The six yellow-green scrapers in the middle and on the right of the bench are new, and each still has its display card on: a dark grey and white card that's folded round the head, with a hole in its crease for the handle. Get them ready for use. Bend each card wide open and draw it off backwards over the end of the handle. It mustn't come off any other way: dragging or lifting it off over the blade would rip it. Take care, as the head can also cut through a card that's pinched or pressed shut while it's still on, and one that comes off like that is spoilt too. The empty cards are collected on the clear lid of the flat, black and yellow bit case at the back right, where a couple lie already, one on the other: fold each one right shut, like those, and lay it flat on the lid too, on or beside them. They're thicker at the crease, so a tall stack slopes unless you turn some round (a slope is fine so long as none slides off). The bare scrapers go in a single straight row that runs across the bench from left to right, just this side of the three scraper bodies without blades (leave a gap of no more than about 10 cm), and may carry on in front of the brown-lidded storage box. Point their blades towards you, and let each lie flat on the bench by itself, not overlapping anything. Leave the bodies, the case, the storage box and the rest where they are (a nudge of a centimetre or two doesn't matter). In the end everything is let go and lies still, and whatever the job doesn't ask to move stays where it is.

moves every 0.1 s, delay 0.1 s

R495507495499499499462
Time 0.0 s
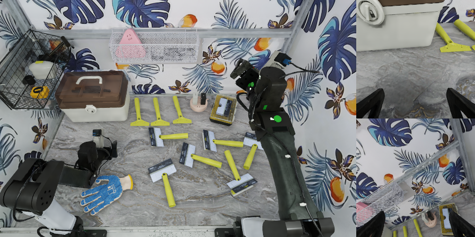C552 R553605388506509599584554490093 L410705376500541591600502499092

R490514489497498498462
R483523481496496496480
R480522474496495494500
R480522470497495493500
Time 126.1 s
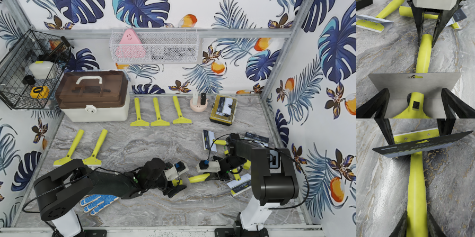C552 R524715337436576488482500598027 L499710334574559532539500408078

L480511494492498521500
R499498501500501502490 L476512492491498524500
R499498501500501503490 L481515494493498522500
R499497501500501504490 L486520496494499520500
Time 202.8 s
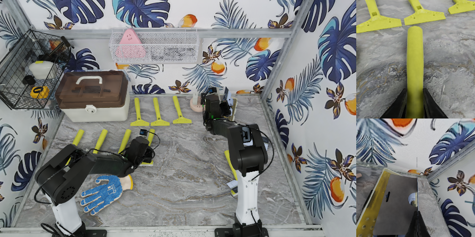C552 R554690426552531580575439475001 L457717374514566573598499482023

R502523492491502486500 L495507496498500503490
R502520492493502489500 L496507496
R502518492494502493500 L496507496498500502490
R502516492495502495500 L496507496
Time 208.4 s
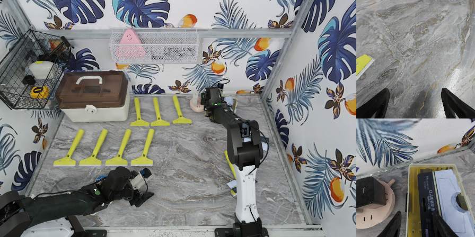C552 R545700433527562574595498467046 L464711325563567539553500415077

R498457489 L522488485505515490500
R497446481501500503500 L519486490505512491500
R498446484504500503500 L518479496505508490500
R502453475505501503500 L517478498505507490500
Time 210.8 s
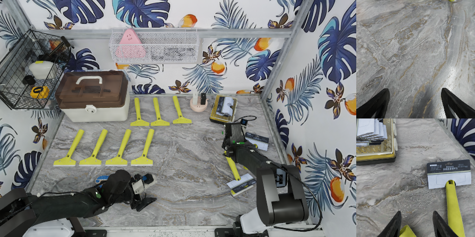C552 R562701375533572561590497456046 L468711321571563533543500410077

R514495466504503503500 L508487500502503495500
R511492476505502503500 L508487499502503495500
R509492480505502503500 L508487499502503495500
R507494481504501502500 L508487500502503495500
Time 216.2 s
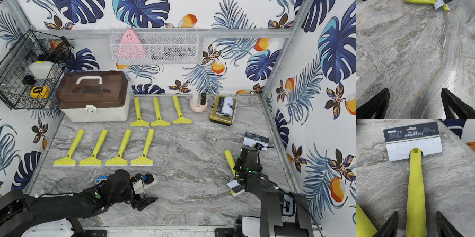C552 R575714355535572560586501449054 L470708321574559533541500409077

R499504501
R499504500
R499505499
R499505499
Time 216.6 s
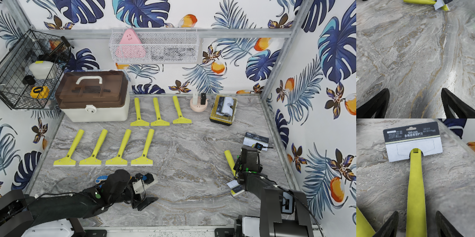C552 R575714355535572561586501449054 L470708321574558533541500409077

R499505499
R499505499
R499505499
R499505499
R499505499
R499505499
R499505499
R499504499
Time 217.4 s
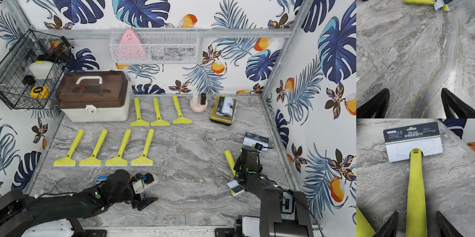C552 R575714355535571561586501449054 L470708321574558533541500409077

R500503499
hold
hold
hold
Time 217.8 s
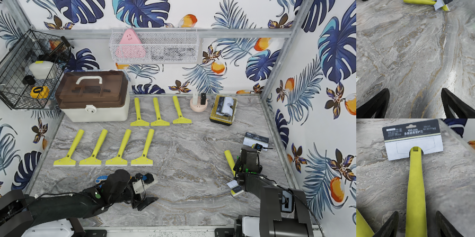C552 R575715355535572561586501449054 L470708321574558533541500409077

hold
R500501499499500500460
R500501500500500500460
R500501500500500500464
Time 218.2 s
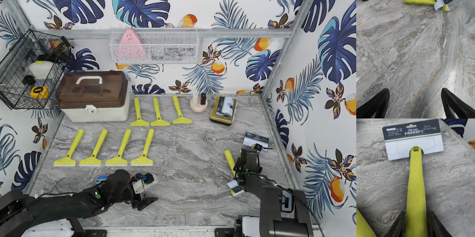C552 R575715355535572561586501449027 L470708321574558533541500409077

R500500500500500500474
R500500500500500500474
R500500499499500500474
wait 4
R500498500
R500496500
R501483502
R502471503
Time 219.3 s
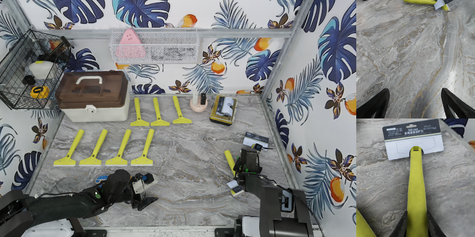C552 R574715355535572560586501449027 L470708321574559533541500409077

R502454505500499500490
R502442506502498499490
R496440503501492499490
R490444497499486499490
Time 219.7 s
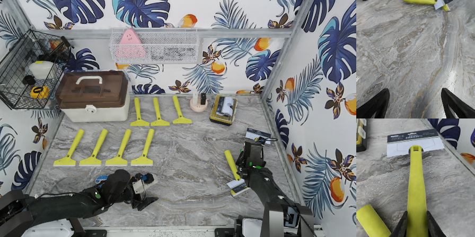C552 R575702357534571562587502450027 L470708321574559533541500409077

R484455493496480499490
R480461491496475499490
R477470492496472499490
R475474492497471499490
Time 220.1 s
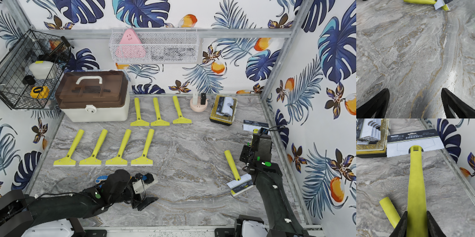C552 R572688355524571566594500466027 L470708321574559533541500409077

R474477494499470500490
R474478496500469500490
R473478497502469500490
R472478497503469499490
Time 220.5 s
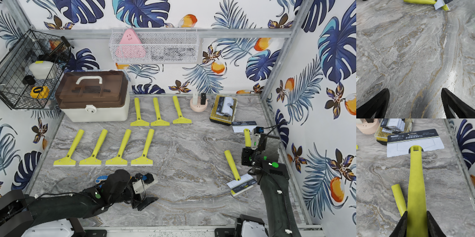C552 R567684352507575566600499491027 L470708321574559533541500409077

R471479497504468499490
R472479496504468499490
R473481497504468500490
R472483497503468500490
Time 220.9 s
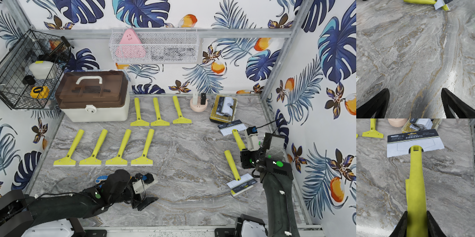C552 R560681350487575565597498522027 L470708321574559533541500409077

R472486496503468501490
R471488494503468501490
R472488493503469501490
R471488493503469501490
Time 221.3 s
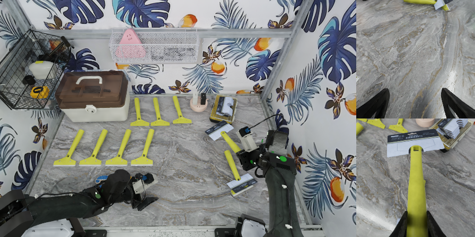C552 R555681348472576559589498545027 L470708321574559533541500409077

R472489493503469502490
R472490493502469502490
R471491492502469502490
R471492491502468503490
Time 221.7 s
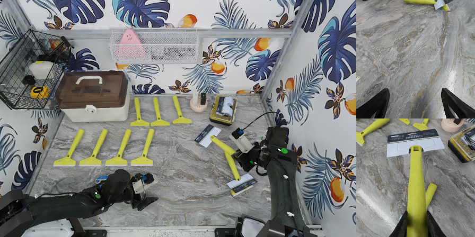C552 R550681347458577548574498568027 L470708321574559533541500409077

R470493489502468503490
R470494488502469504490
R470496488501469504490
R470497488501469504490
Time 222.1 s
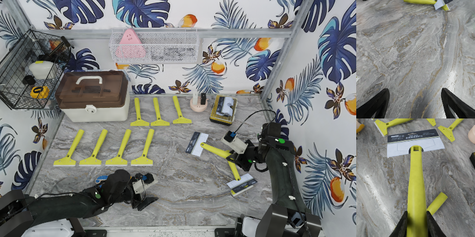C552 R543682344446578532548498588027 L470708321574559533541500409077

R471499488501470504490
R472500487500470504490
R472503486500471504490
R473506487499471505490
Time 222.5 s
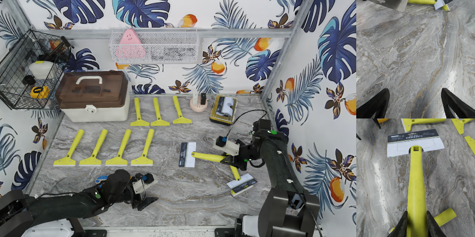C552 R537685343440579515520497598027 L470708321574559533541500409077

R473515486499472505490
R474521486498472505490
R477528487498476505490
R480534488498480504490
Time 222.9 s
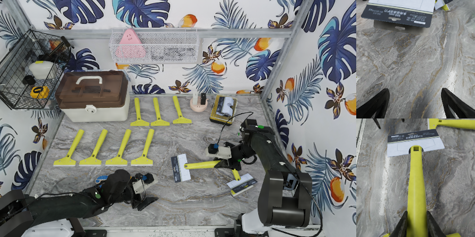C552 R531692341438579499496498600027 L470708321574559533541500409077

R486525489498487504490
R489524492499493504490
R491523495500497503490
R491525494498498503490
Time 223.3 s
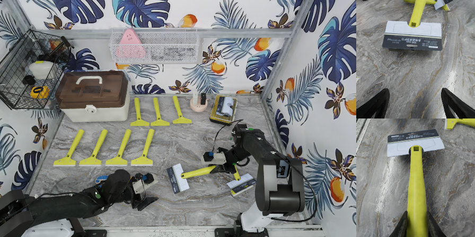C552 R528702339438578491483498598027 L470708321574559533541500409077

R492517494497499503490
R492514496497499503490
R492511495497500503490
R492513493496500503490
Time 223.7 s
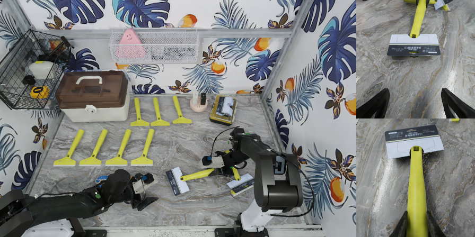C552 R528708340438578492481496598027 L470708321574559533541500409077

R492512491495500503490
R492509492495500503490
R493508492495500502490
R494510492496500502490
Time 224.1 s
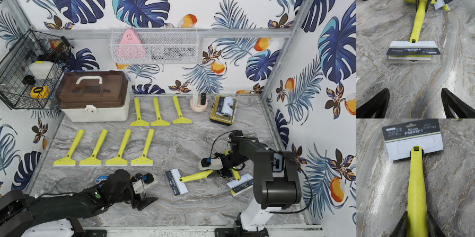C552 R526712339437577491481496598027 L470708321574559533541500409077

R494512492496500501490
R495512492496500500490
R497510493496500499490
R499508494496500498490
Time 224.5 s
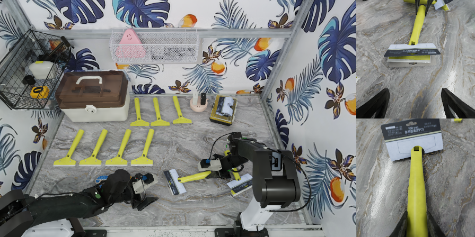C552 R525713339435575491482495598027 L470708321574559533541500409077

R500507494496499497490
R500507494496499497490
R500507494496499498490
R500506494496499497490
R500506494496499497490
R500506494496499497490
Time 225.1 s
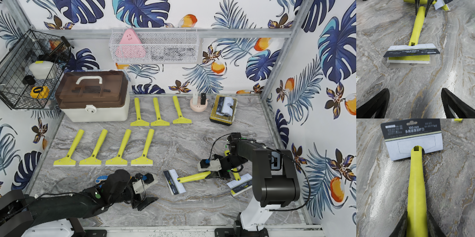C552 R525714339434575491482496598027 L470708321574559533541500409077

R500506494496499497490
R500506494496500497490
R500506494496500497490
R500506493496499497490
R501506494496499497490
R501506494496499497490
R501506493496499497490
R501506494496500497490
R501506494496500497490
R501506494496500497490
R501506493496499497490
R501506494496499497490
R501505494497499497490
R501505494497499497490
R501505494497499497490
R501505494497499497490
R501505494497499497490
R501504494497500498490
R501504494497500498490
R502504495497500498490
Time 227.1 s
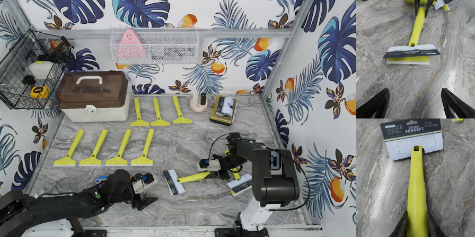C552 R524714339434575491482497598027 L470708321574559533541500409077

R502504495
R502504495
R502504495
R502503495
R502503496 L505505503
R502503497 L510509506500499500500
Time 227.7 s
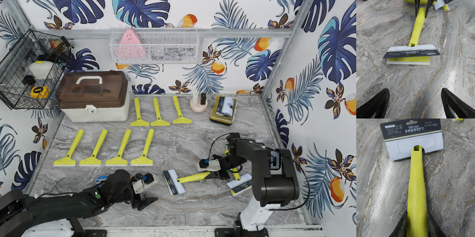C552 R524714338434575490482498598027 L470708321574559533541500409077

R502503499 L519515511500497500500
R502503501 L527516516501496499500
R502503501 L530508520503495497500
R502502502 L530501521504496495500
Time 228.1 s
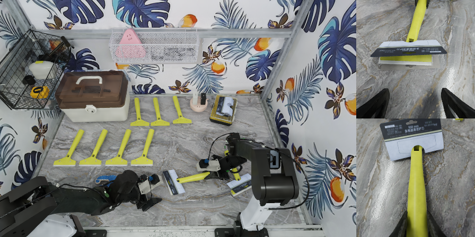C552 R524714338434574489483499599027 L474715322571563532542499409077

R502501502 L528493519504496495500
R503501502 L526492516503498496500
R503501502 L521489512502498497500
R503501502 L516487510
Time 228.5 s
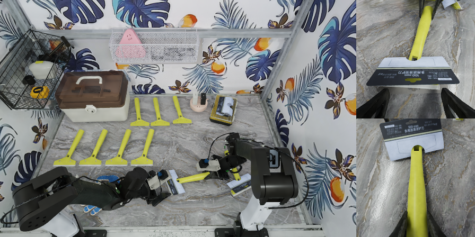C552 R524715338434574489483499598027 L483714328572559535544500410077

R503501502 L515488508
R503500502 L516489508
R503500502 L520493509
R503500501 L521498510
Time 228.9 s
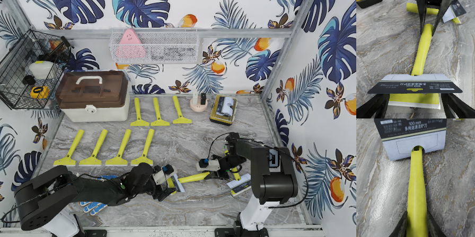C552 R524715338434574488483500598027 L489708331574557536544500410077

R503501501 L522506510498499503500
R503501501 L522511510498499503500
R503501501 L519513509498499503500
R503501501 L516513508499499503500
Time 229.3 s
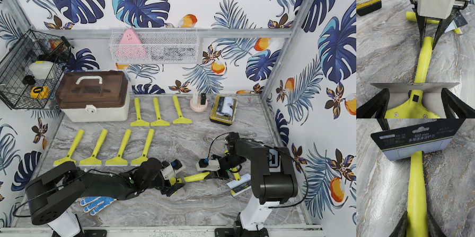C552 R524715338434574488482500598027 L497707335574557536544500410077

R503500501 L505513503497499506500
R503501501 L497513499496499510500
R503500501501499499490 L485515494493499516500
R503499501 L477517490491500521500
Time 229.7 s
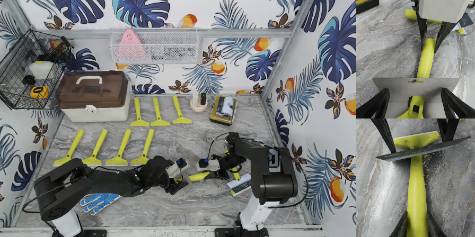C552 R524715339434575488482500598027 L500709336571561535544500410077

R503498501502499500490 L476521489490500523500
R503496501503500501490 L478522490491500522500
R502495501504500502490 L483528492492500520500
R501495501504499503490 L486535493493501519500
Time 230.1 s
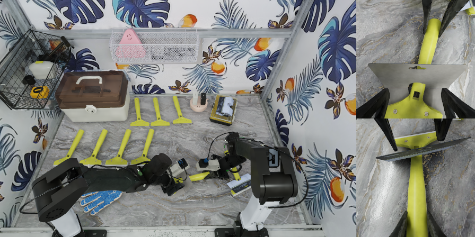C552 R524714339434575488482500598027 L495711335560575530546499411077

R497495500504499503490 L490535494494501515500
R494495499504499503490 L491531494496501512500
R489495498504500502490 L493520496498502507500
R486495498504500503490 L494517496498502505500
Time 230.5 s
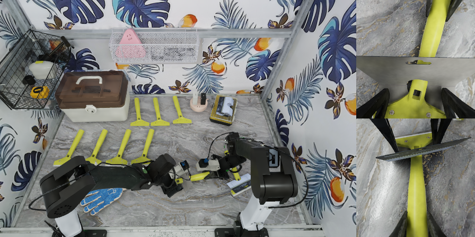C552 R523714338434575489482499598027 L494717334552581527545500411077

R482495498503500502490 L495515496499506501500
R482496498502501502490 L495514495500509499500
R484497498502501503490 L496513494500511497500
R485496498502501503490 L497512493500512496500
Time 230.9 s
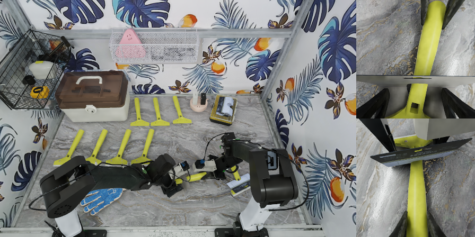C552 R519714338435575489481498598027 L495717334555579526541501409077

R486496499502501503490 L497511492500512495500
R486496499502501503490 L497509492500513495500
R486495499503501503490 L498508492501514494500
R488495499503500504490 L498509492500512496500
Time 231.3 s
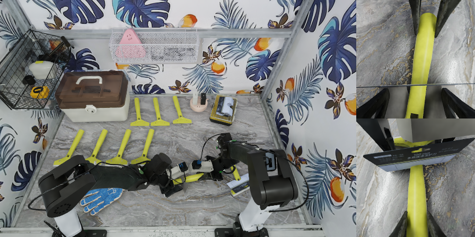C552 R517715337435575489482500598027 L495717334561576523534501406077

R489494500503500504490 L499507492500512495500
R489494500503500504490 L500506492501513494500
R491494500503500504490 L500506492500511495500
R492494500503500504490 L501506492500509496500
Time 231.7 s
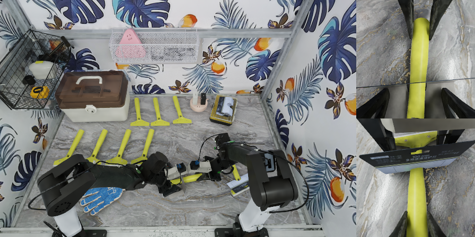C552 R515715337436576489482499598027 L494717334566573519527501404077

R493494500503500504490 L501506492499507497500
R493494500503500504490 L501506493499506498500
R494494500503500504490 L501506494499505498500
R494494500503500504490 L501506493499505498500
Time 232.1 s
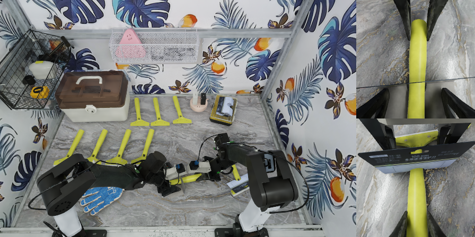C552 R515715337436576489482499598027 L494717334568571517524501403077

R494494500502500504490 L501506494499504499500
R494494500502500504490 L501506494499504499500
R494494500502500504490 L501506494499504499500
R494494501502500504490 L501506495499504499500
R495494500502500504490 L501507495499504499500
R495494500502500504490 L500506495499503499500
R495494500502500504490 L501506495499503499500
R496494500502500504490 L500506495499503499500
R496495500502500504490 L500507495498503499500
R496495500502500504490 L500507495499503499500
R496495500502500504490 L500507495499503499500
R496495500502500503490 L500506495499503499500
R496494500502500503490 L500507495499503499500
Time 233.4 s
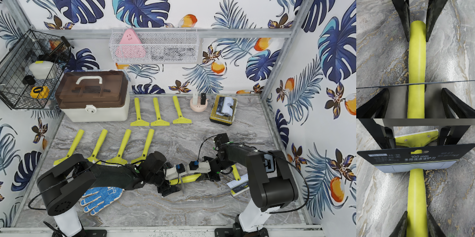C552 R514715337435576489482498598027 L494717333568571517523501403077

R496495501501500503490 L500507495499503499500
R497495501501500503490 L500507495498503499500
R497495500501500503490 L500507495498503499500
R497495500501500503490 L500507495498503499500
R497495500501500503490 L500507495499503499500
R497495500501500503490 L500507495499503499500
